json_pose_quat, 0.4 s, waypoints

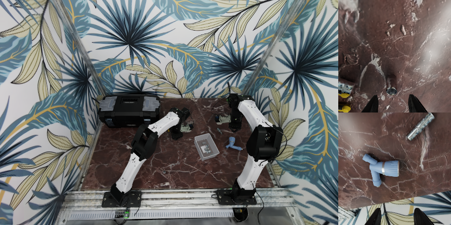R 355 -357 142, -9 -25 -96, 94 -35 0, 38. L 352 9 48, -1 2 -100, -97 -25 1, 37. Camera -91 64 896, 61 -2 -79, -2 -100 1
{"right": {"position": [0.355, -0.357, 0.142], "rotation": [0.075, 0.813, 0.567, -0.109], "gripper": 0.038}, "left": {"position": [0.352, 0.009, 0.048], "rotation": [0.002, -0.791, 0.612, 0.010], "gripper": 0.037}}

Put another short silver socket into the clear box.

{"right": {"rotation": [0.075, 0.813, 0.568, -0.109]}, "left": {"position": [0.356, 0.007, 0.022], "rotation": [0.002, -0.791, 0.612, 0.000]}}
